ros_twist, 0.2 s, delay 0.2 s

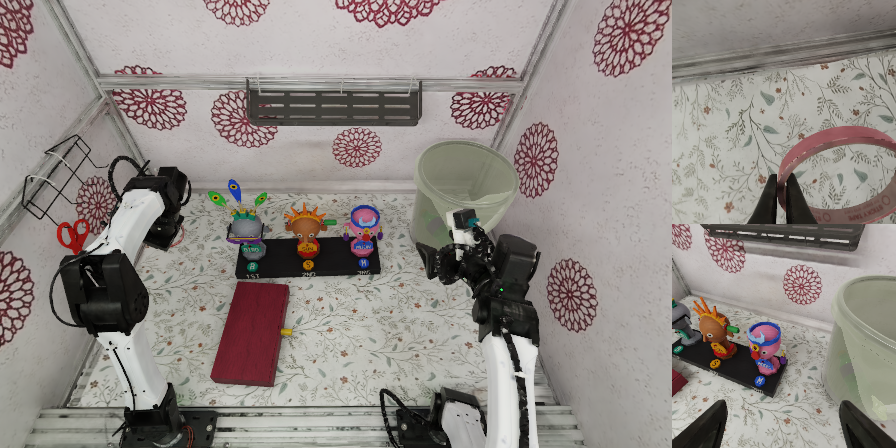R 297 -283 310, 87 37 -32, 40 -92 0, 81. L 406 399 161, 10 46 -88, 98 -17 2, 5. Camera -134 -58 887, 64 -1 -77, -1 -100 1

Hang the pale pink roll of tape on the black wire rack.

right_twist: {linear: {x: 0.000, y: 0.000, z: 0.000}, angular: {x: 0.00, y: 0.00, z: 0.00}}
right_gripper: {position: 0.080}
left_twist: {linear: {x: -0.004, y: 0.032, z: 0.079}, angular: {x: 0.64, y: -0.17, z: -0.01}}
left_gripper: {position: 0.000}
